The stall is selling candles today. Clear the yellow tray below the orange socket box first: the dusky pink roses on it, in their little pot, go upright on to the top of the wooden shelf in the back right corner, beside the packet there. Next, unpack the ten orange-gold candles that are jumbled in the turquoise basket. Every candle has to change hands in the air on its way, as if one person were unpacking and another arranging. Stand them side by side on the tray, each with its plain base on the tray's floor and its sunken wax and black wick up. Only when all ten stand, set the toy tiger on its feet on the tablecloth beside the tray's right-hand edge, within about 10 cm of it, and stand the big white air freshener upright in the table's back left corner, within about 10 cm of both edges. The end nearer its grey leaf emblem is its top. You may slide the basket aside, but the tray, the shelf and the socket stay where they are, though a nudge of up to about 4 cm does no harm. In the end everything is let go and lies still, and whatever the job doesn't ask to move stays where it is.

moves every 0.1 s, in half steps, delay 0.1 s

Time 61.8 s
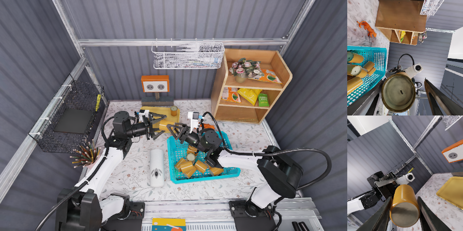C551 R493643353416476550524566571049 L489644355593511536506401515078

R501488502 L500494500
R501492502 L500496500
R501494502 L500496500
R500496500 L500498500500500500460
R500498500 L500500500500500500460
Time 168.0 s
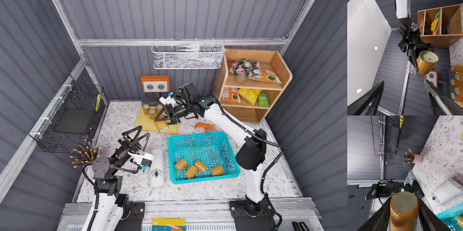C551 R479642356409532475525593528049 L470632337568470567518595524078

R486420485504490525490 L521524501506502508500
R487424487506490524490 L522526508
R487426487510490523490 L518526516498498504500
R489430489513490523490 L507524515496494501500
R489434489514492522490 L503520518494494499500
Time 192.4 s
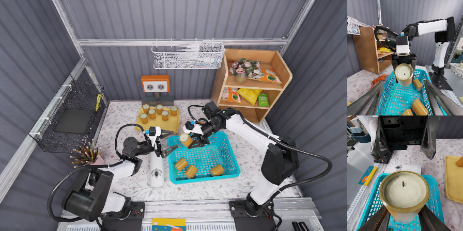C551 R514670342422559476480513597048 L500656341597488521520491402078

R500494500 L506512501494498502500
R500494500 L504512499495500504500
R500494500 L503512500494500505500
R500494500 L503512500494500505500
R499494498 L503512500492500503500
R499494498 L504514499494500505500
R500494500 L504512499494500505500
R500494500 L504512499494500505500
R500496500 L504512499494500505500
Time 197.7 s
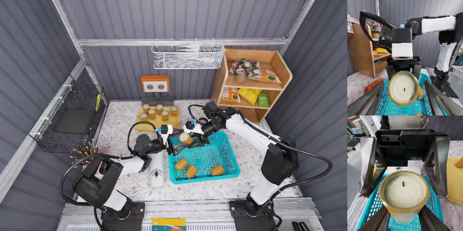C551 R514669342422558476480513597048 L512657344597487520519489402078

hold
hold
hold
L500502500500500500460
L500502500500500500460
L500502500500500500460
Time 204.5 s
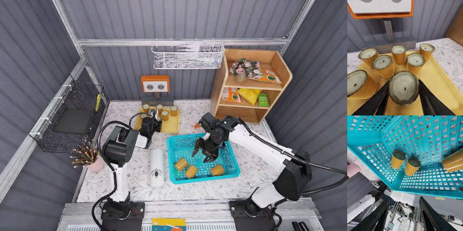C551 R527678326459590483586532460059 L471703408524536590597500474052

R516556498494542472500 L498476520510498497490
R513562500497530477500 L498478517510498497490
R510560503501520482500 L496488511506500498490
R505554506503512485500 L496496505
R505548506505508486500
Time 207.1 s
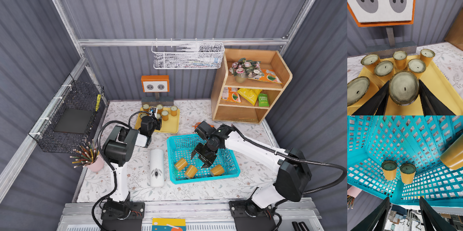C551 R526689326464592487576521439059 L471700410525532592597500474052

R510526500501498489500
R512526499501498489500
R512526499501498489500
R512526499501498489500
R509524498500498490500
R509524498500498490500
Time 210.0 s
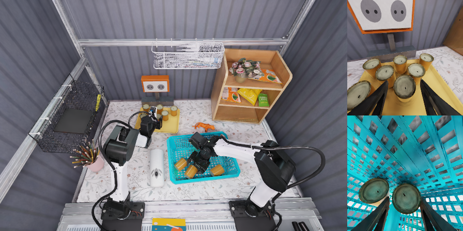C551 R522711326466593487576519439059 L471697411525525593597500474061

R506516498501500494500 L488506459485498504500
R506516498501500494500 L489504463487498503500
R507516499501500494500 L491508466487498503500
R507516499501500494500 L491510466487498503500
R506514498501500494500 L491512466487498503500
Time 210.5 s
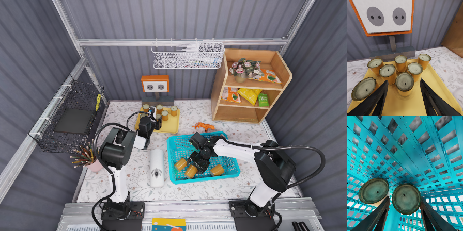C551 R522711326466593487576520439059 L470694408525526593597500474061

R506512498499500493500 L490510465487498503500
R508512497499500493500 L493510468487498503500
R509512498499500493500 L492512471487498503500
R507510499 L493518475487498503500
R507510499 L493522475487498503500
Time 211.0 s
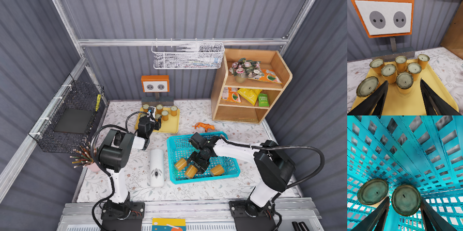C551 R522712326466593487577519439059 L470692406525526593597500474061

R506510498 L493524475487498503500
R506510498 L493524475487498503500
R506510498 L493522475487498503500
R507510499 L494522476487498503500
R507510499 L494522476487498503500
R506508498 L494522476487498503500
R504506499 L494520476487498503500
R504504499 L494520476487498503500
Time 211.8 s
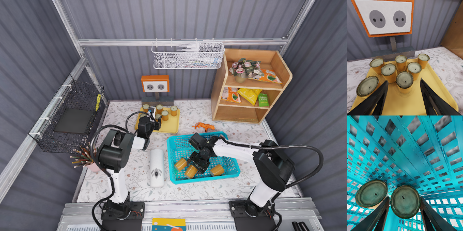C551 R522712326467594487577519439059 L470692406525527593597500474061

R504504499 L495518481490500503500
R504504499 L495516484491500502500
R504504499 L495516484491500502500
R504504499 L497516482491500502500
R504504499 L496514485491500502500
R503502498 L496514485493500501500
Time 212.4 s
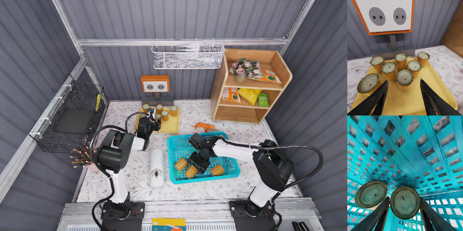C551 R523713326468594487577518439059 L470693405525528593597500474061

L496514485493500501500
L496512485493500501500
L496512485493500501500
L496512485493500501500
L496512485493500501500
L496512485493500501500
L497510487493500501500
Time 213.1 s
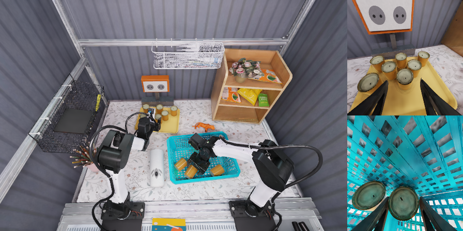C551 R523713326469594487577517439059 L470693404525529593597500474061

L499506493
L500504497
L500504497
L500504497
hold
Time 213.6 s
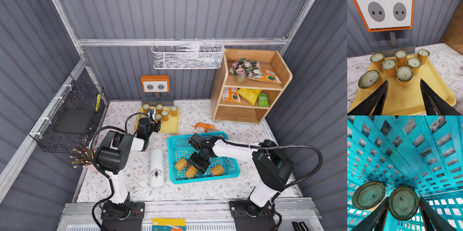C551 R523713326469594487577517439059 L469694403524531592597500474061

hold
R498500501501500502460
R498500501501500502460
R500500500501500502460
R500500500501500502460
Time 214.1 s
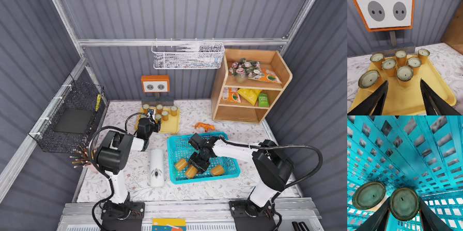C551 R523713326469594487577517439052 L469695403524531592597500474061

R500500500501500502460
L508494504498504501517
L517490509495508504517
R500484500 L531476517493514508510
R500468500 L544458524492520509500
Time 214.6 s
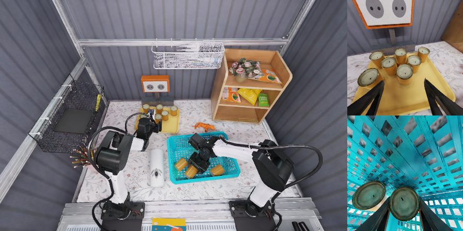C551 R523713326469594487577517439052 L469695403525535590596500474077

R498442501 L551446524491526512500
R497414502 L553446517490528513500
R493390508504500505490 L552460502485528514500
R494382505502498506490 L549470495485526514500
R502390499 L545476490485524514500
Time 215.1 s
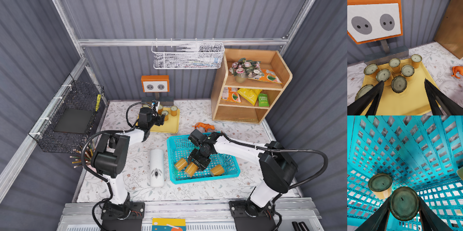C551 R523703327469594488577517439052 L476685407534540585593503462078

R510398497501488512490 L546466487487526513500
R518400497505478519490 L548452483487530513500
R517418502509466528490 L548438478487532510500
R513434513514462535490 L548430470487532510500
R507452515518458539490 L549438459486536511500
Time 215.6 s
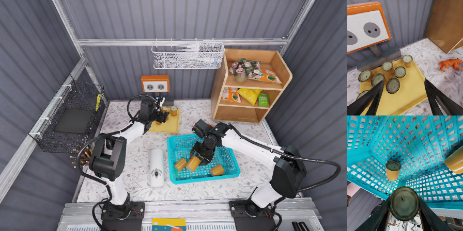C551 R524688328464593488581524446052 L482677405542549576586504449078

R501458514522456541490 L552448450483538511500
R501460514526454543490 L556470441480542510500
R499460516529456544490 L559488436477546510500
R499458518532456544490 L561510432477548510500
R499458518536456546490 L562524434478550507500
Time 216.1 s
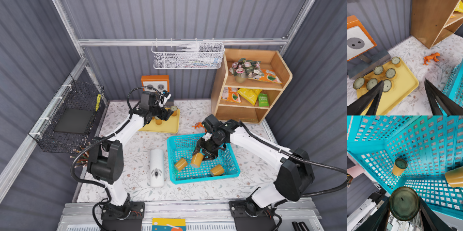C551 R528684332451586488584543468052 L491667398555557561574503432078

R499456518540458545490 L562536434476550506500
R498454517542458544490 L562540437475552504500
R498450517544460544490 L562544437476552501500
R498450520544462544490 L561548435474552500500
R502450519547464544490 L559544429475552497500
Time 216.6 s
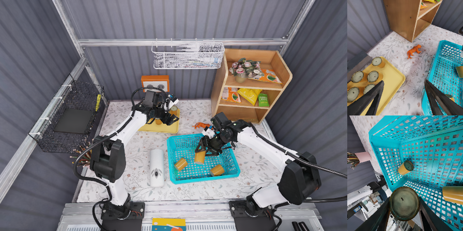C551 R530681335438578491578562495052 L500670387567564538553496415078

R502450519549464543490 L558536427475552494500
R502448516552464541490 L556528426474552492500
R502446516555464541490 L555522421473552488500
R504444515556466540490 L554518420472550486500
R505444514558468539490 L549516416469548483500
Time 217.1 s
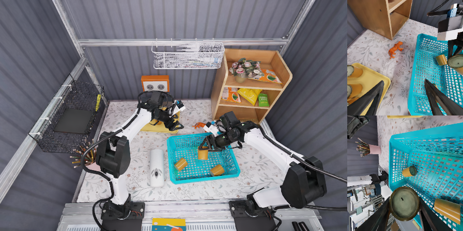C551 R534678339427568497566572523052 L508673376576564512528484405078

R507444512558468539490 L547508418468548482500
R507444512558470536490 L546504416467546477500
R509444511560470535490 L545496417466544476500
R509444508561472533490 L542492414465542474500
R511442507561474533490 L541482420464540470500
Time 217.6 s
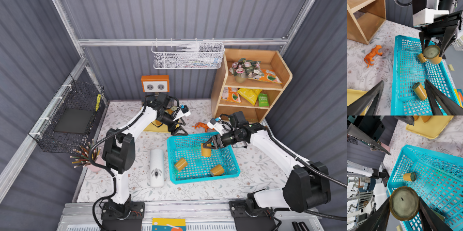C551 R538674342418558503551569551052 L516672364581556484502471404078

R512442506563474532490 L540476421461538467500
R508446504556478530490 L542478427463532468500
R504450502548480526490 L541482435465524471500
R502456499538482523490 L538484445469518476500
R499458498532486521490 L534488459472514481500
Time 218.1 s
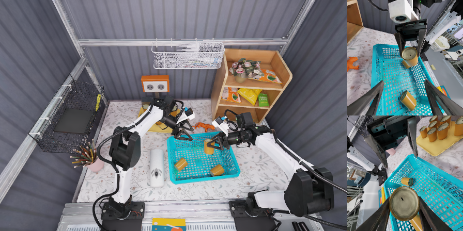C551 R541671343413548509539557573052 L522667353584540463479461410078

R500462497526488518490 L528500468475510487500
R499464496523490517490 L524510476478508492500
R499464496521492517490 L524516479481506495500
R499464496518492516490 L525520480479504496500
R499464496515492516490 L519520482479502499500
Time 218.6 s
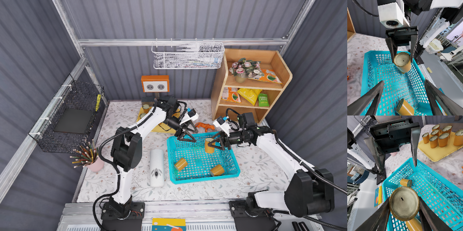C551 R541669343411545510535551579052 L526665349584534458473460412078

R498466497515494516490 L519514482480502498500
R498468497512494516490 L519508482485502497500
R496468495511494514490 L516504482485504497500
R496468495509494515490 L512498483486504495500
R498468497509494515490 L509492485488504494500
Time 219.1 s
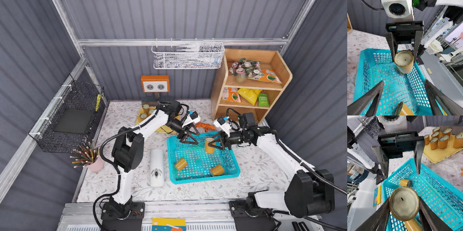C551 R542669344411544510534549580052 L529669348584534458474457414078

R498468497509494515490 L506492488488504494500
R498468497508494514490 L506494485486504495500
R498470497508494514490 L506494485486504495500
R498470497508496514490 L505494486486504495500
R498470497508496514490 L505494486488504497500
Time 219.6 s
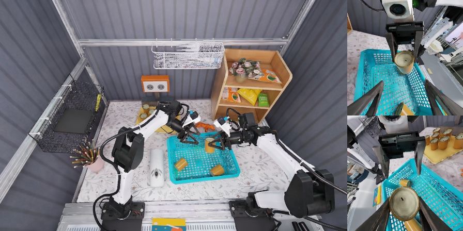C551 R542669344411544510533549581052 L529669348584533458473457414078

R498470497508496514490 L505494486488504497500
R498470497508496514490 L506494485486504495500
R498470497508496514490 L505494486486504495500
R498470497508496514490 L505494486488504497500
R496472495507496512490 L505494486488504497500
R496480495505496509490 L505494486488504497500
R498490497502496506490 L506494485488504497500
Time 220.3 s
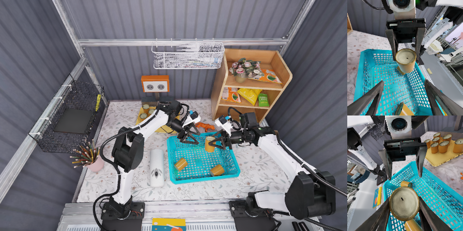C551 R542666343409540511531548582052 L529668348584533458473457414078

R499494498 L505494486488504497500
R499496498 L505494486488502497500
L504496489488502497500
L504496489490502497500
L504496489490504497500
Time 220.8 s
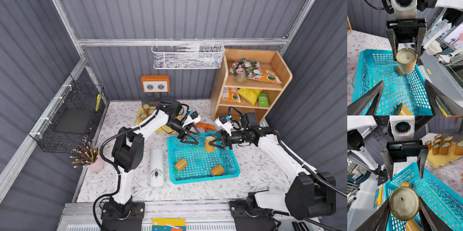C551 R541665343408539510530548583052 L529668347584532457473456414078

L504498489490504497500
L504498489490504497500
L505496491492502496500
L505498491492502496500
L505498491492504496500
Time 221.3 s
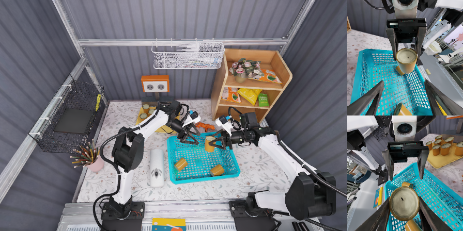C551 R541665343408538510528547583052 L529668347584532457473456414078

L504498489490504497500
L503498488490504497500
L504498489492504496500
L504498489492504496500
L504498489493504498500
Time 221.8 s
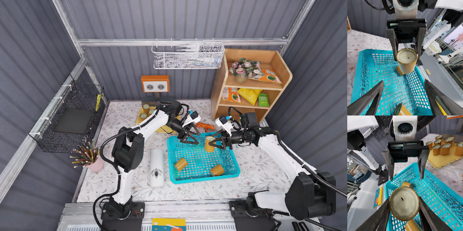C551 R541665343408538510528548583052 L529668347584532457473455415078

L506500488492502496500
L507502487492502496500
L511504481491500495500
L514500479491498492500
L516496478491498489500
L518490481493496488500
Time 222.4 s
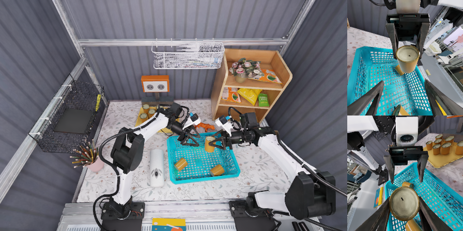C551 R541665343408538510528548583052 L530671345585531457475453415078

L525490483495498486500
L529494482494498489500
L541494481497500490500
L544494481497502492500
L541492484498502491500
